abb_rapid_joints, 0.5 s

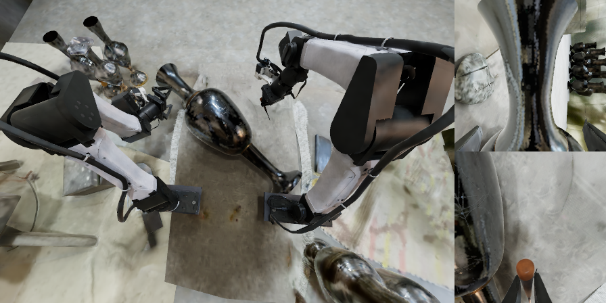R joints 11 121 89 -54 -17 -24, 395 -97 190, 2 31 -95, 59 -77 -24, 10. L joints 27 120 37 51 46 -55, 415 304 165, 85 -36 -37, 26 -32 91, 92. Camera 50 1 709, 25 6 -97, 8 -100 -4
T_ROB_R: MoveAbsJ [10.9,120.7,88.8,-54.1,-16.8,-24.0], vmax, fine, tool0;
T_ROB_R: g_MoveTo 10.5;
T_ROB_L: MoveAbsJ [27.2,120.1,36.9,51.0,46.1,-54.8], vmax, fine, tool0;
T_ROB_L: g_MoveTo 91.7;

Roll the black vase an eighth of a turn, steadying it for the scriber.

T_ROB_R: MoveAbsJ [7.7,133.7,96.7,-58.2,-6.1,-18.1], vmax, fine, tool0;
T_ROB_R: g_MoveTo 0.0;
T_ROB_L: MoveAbsJ [27.4,119.6,36.6,50.4,46.5,-54.5], vmax, fine, tool0;
T_ROB_L: g_MoveTo 91.8;
